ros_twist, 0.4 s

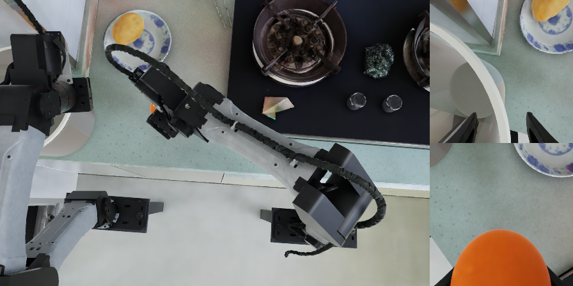R 247 111 100, 23 35 -91, 83 -56 0, 73. L 252 307 173, 38 21 -90, 17 -97 -15, 56. Camera 49 -9 816, 18 1 -98, 7 -100 0

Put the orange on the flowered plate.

right_twist: {linear: {x: 0.137, y: 0.054, z: 0.004}, angular: {x: 0.14, y: -0.10, z: -0.16}}
right_gripper: {position: 0.065}
left_twist: {linear: {x: -0.001, y: -0.001, z: -0.002}, angular: {x: 0.03, y: 0.01, z: 0.01}}
left_gripper: {position: 0.055}
